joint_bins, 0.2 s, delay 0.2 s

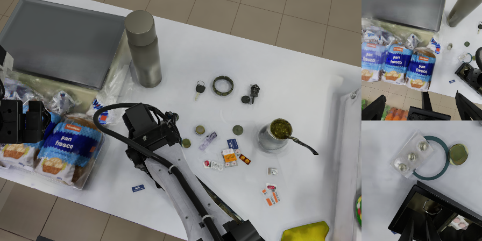R joints 46 123 94 -55 3 42, 304 95 47, 11 4 -99, 7 -100 -3, 15. L joints 28 79 98 -85 7 12, 254 323 309, 42 9 -90, 25 -97 2, 92. Camera 153 -4 782, 35 11 -93, 30 -96 0

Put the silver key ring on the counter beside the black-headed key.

128 131 128 128 128 128 40 128 128 128 128 128 128 255
